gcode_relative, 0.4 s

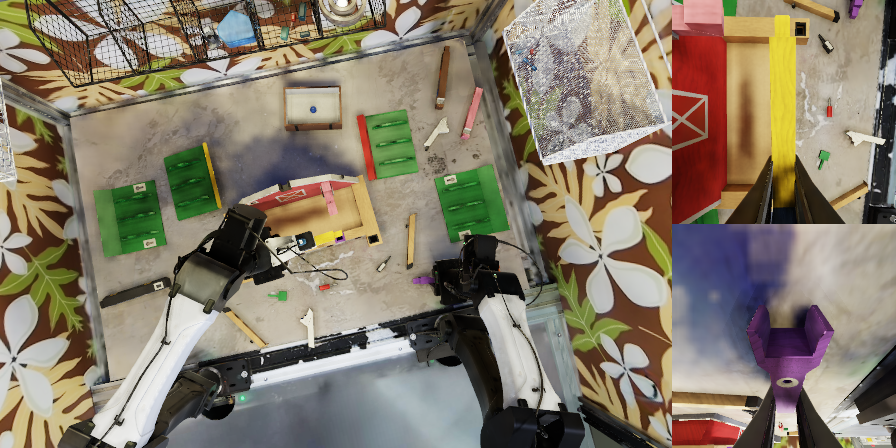R 124 -295 15, 2 26 -97, -99 10 0, 18. L 271 35 154, 4 -43 -90, -100 -9 0, 20. Camera 248 -70 867, 8 -2 -100, -21 -98 0

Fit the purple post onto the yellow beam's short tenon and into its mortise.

T1 G91 G1 X3.1 Y2.0 Z26.9 A-1.2 B-1.0 C1.3 S0.0
T2 G91 G1 X0.2 Y0.8 Z0.1 A0.3 B0.2 C0.5 S0.0
